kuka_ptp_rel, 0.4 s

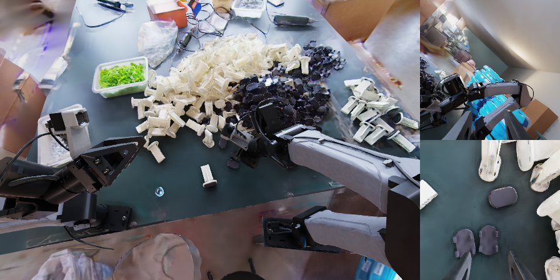R joints 28 77 37 -24 -13 -35, 234 -132 47, 25 42 -87, 90 -42 6, 45. L joints -72 18 17 20 -7 -43, 100 85 335, 41 -85 32, -74 -10 67, 39. Camera -44 -80 628, 48 8 -87, 8 -100 -5

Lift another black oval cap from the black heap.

R: PTP_REL {A1 0.07, A2 3.54, A3 0.71, A4 0.15, A5 0.14, A6 -0.01}
